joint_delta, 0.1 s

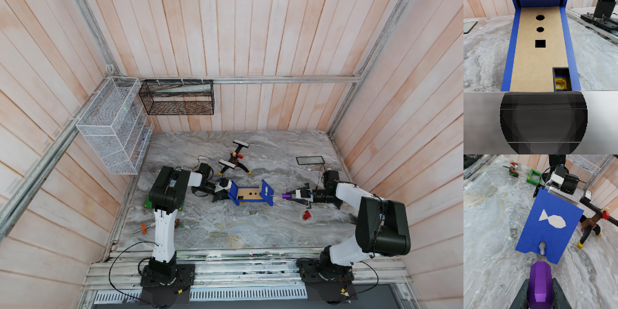R joints -10 88 43 -39 -68 -109, 266 -195 111, 20 91 -36, 92 -5 39, 22. L joints -16 125 67 -19 70 78, 322 48 19, -19 -92 -33, -98 21 -1, 20. Camera -117 59 880, 63 -1 -78, -2 -100 0

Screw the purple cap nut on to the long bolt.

R505504499514501509487 L499504503486510505487
